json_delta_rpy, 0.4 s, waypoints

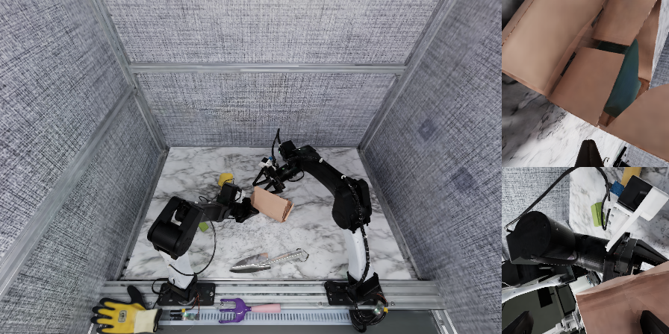R 343 34 180, -32 84 -44, 11 -43 -90, 85. L 313 46 35, 20 -78 -60, 21 -56 80, 0. Camera -124 72 881, 64 0 -77, 0 -100 0

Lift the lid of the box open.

{"right": {"position": {"x": -9.5, "y": 10.9, "z": 11.3}, "rotation": {"roll": 0.6, "pitch": -1.7, "yaw": -0.6}}, "left": {"position": {"x": 9.1, "y": -2.8, "z": 3.6}, "rotation": {"roll": -0.1, "pitch": -1.5, "yaw": 3.3}}}
